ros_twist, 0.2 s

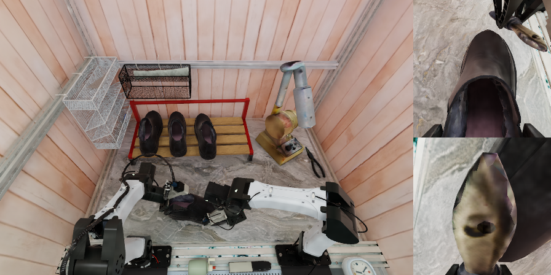R 128 -23 97, 10 0 -100, 92 38 9, 33. L 175 154 118, -1 -84 -54, -100 0 3, 67. Camera -120 78 871, 64 -2 -77, -1 -100 1

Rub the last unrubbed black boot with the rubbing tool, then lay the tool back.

right_twist: {linear: {x: -0.092, y: 0.001, z: -0.024}, angular: {x: -0.06, y: 0.23, z: 1.10}}
right_gripper: {position: 0.000}
left_twist: {linear: {x: 0.000, y: 0.000, z: 0.000}, angular: {x: 0.00, y: 0.00, z: 0.00}}
left_gripper: {position: 0.026}
